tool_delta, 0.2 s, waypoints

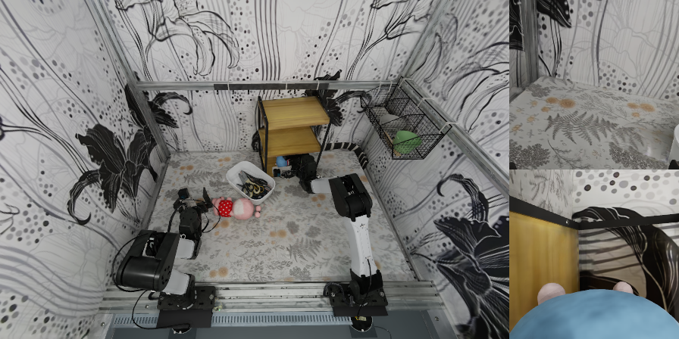R 144 802 725, -54 27 80, -1 -95 31, 74. L -261 731 478, -21 7 98, 97 -13 21, 89. Camera 893, 0 77 64, 100 1 0

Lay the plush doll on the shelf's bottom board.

R493481513506509494460 L500500500
